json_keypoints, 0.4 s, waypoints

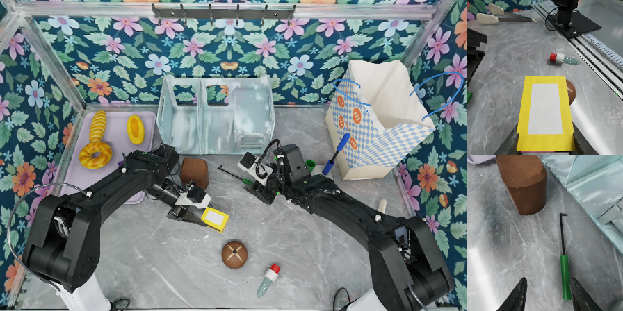R 368 -68 99, 38 59 -71, 86 -51 4, 47. L 253 60 131, -36 -80 -48, -91 41 0, 43. Camera -5 -2 853, 53 -1 -85, 0 -100 1
{"right": {"points": [321.8, -138.5, 184.4, 338.9, -50.5, 97.9, 396.4, -84.6, 100.4]}, "left": {"points": [296.3, 156.2, 188.3, 224.7, 72.8, 131.0, 281.8, 47.1, 131.2]}}

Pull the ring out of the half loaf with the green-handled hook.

{"right": {"points": [343.3, -147.3, 165.7, 353.0, -63.2, 74.3, 411.2, -96.2, 74.6]}, "left": {"points": [296.3, 156.2, 188.3, 229.6, 70.6, 131.0, 277.1, 49.3, 131.2]}}
